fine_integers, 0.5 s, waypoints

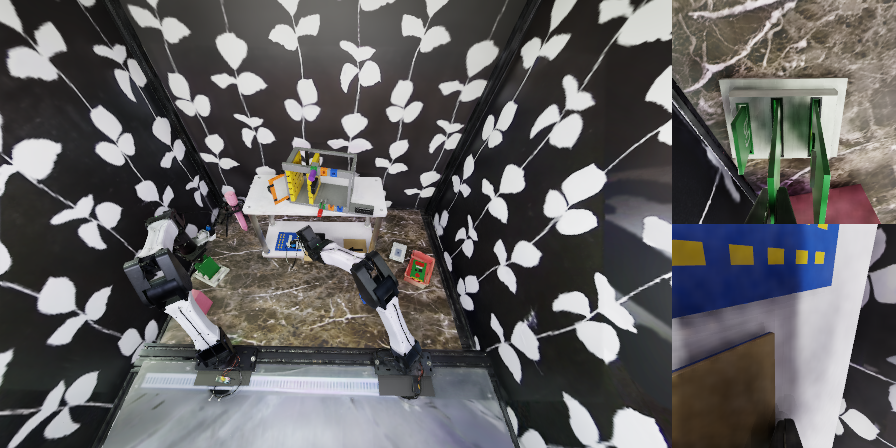R 462 17 76, 75 1 -66, 66 0 75, 0. L 328 490 109, 3 -1 -100, -40 -92 0, 3. Camera -125 -57 908, 64 0 -77, 2 -100 2
46223,1676,7648,17189,17255,7800,0,32811,49012,10949,30721,-6464,410,259

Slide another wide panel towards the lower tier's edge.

44319,1483,7862,17319,17595,7634,0,32902,49017,10745,30735,-6466,423,0
